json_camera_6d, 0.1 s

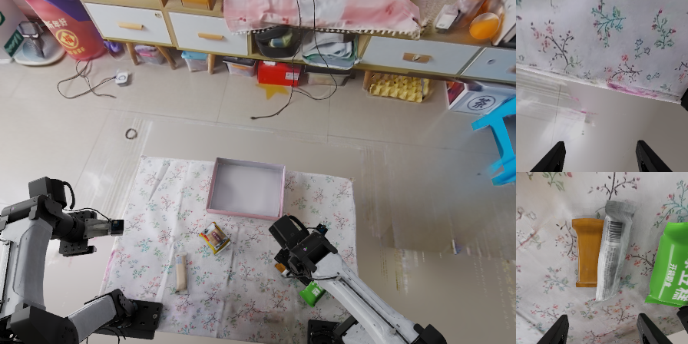R 102 260 792, -2 40 92, 77 59 -24, 61. L -457 185 782, -2 42 91, 15 90 -41, 62. Camera 920, 2 -41 -91
{"right": {"position": [0.102, 0.260, 0.792], "rotation": [0.640, -0.699, 0.319, 0.768, 0.594, -0.238], "gripper": 0.061}, "left": {"position": [-0.457, 0.185, 0.782], "rotation": [0.989, -0.124, 0.080, 0.146, 0.901, -0.409], "gripper": 0.062}}

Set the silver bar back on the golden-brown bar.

{"right": {"position": [0.115, 0.267, 0.804], "rotation": [0.653, -0.686, 0.320, 0.757, 0.600, -0.260], "gripper": 0.062}, "left": {"position": [-0.457, 0.185, 0.783], "rotation": [0.989, -0.124, 0.080, 0.146, 0.901, -0.409], "gripper": 0.063}}
